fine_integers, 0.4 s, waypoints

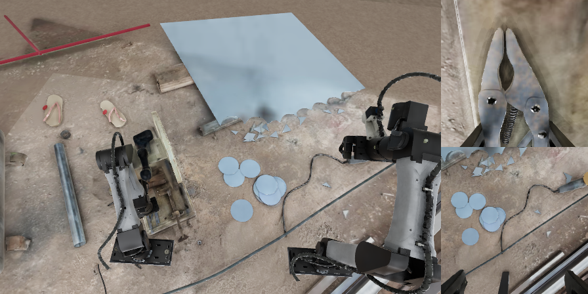R 277 -359 617, 48 -2 -88, -2 -100 1, 93. L 214 384 71, 15 6 -99, 47 -88 2, 56. Camera -111 44 1224, 52 1 -85, 5 -100 2
27686,-35855,61660,30286,-216,7770,9320,21416,38442,7098,-30168,-7493,-2464,5596

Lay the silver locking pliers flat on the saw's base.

27685,-35851,61671,30286,-216,7777,9320,22235,39019,7311,-29902,-7487,-2969,7572
